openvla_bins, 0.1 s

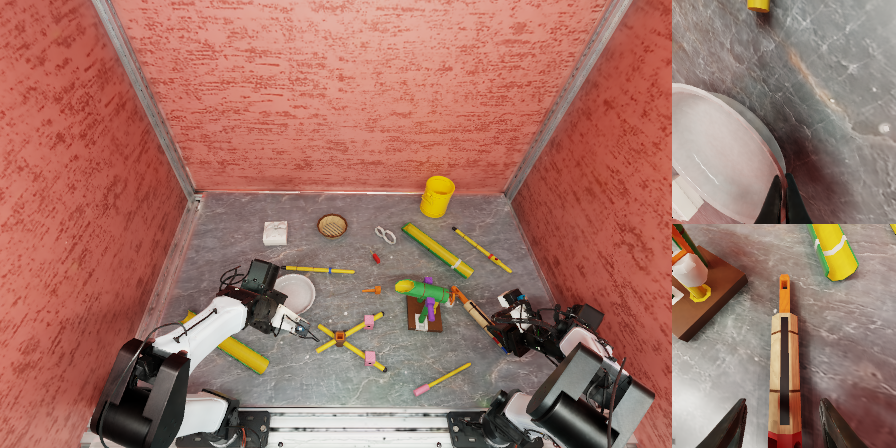R 421 259 860, -38 -3 92, 85 -40 34, 49. L -153 235 886, 18 33 93, -43 88 -23, 4. Camera 883, 1 -63 -77

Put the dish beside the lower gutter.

128 128 128 128 128 128 132 128 130 130 128 128 128 0
